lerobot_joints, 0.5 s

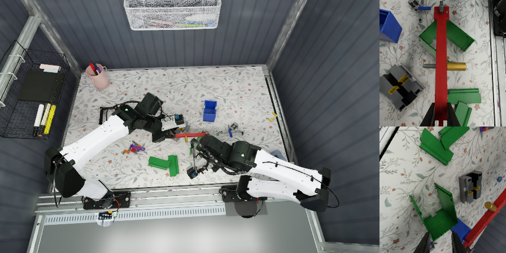R joints 65 53 54 -62 11 -67, 127 -120 183, 38 35 -85, 68 52 52, 26. L joints -42 89 77 -52 25 36, 218 0 189, 1 -60 -80, -100 -6 4, 14. Camera -146 -48 965, 46 -3 -89, -5 -100 0
{"right_j1.pos": 64.6, "right_j2.pos": 53.2, "right_j3.pos": 54.5, "right_j4.pos": -62.1, "right_j5.pos": 11.3, "right_j6.pos": -67.5, "right_grip.pos": 27, "left_j1.pos": -42.5, "left_j2.pos": 89.0, "left_j3.pos": 77.4, "left_j4.pos": -51.8, "left_j5.pos": 25.4, "left_j6.pos": 36.5, "left_grip.pos": 15}

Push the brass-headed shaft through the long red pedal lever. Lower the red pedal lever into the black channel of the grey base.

{"right_j1.pos": 54.2, "right_j2.pos": 54.9, "right_j3.pos": 57.2, "right_j4.pos": -61.6, "right_j5.pos": 7.7, "right_j6.pos": -51.5, "right_grip.pos": 28, "left_j1.pos": -43.1, "left_j2.pos": 90.7, "left_j3.pos": 70.9, "left_j4.pos": -38.2, "left_j5.pos": 7.9, "left_j6.pos": 13.1, "left_grip.pos": 0}
